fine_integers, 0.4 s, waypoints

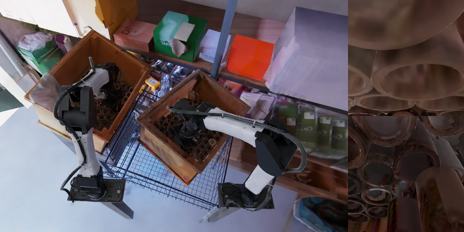R 167 1 934, -20 44 -87, -86 -50 -6, 64. L 390 295 884, -2 -1 -100, 95 -32 -2, 29. Camera -179 0 1715, 54 1 -84, 4 -100 1
16733,137,93370,-24246,13701,5832,6436,38982,29538,88421,-25456,-18335,320,2861

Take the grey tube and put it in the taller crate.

16779,199,93412,-24352,13504,5679,2418,38939,29535,88417,-25252,-18497,366,4520
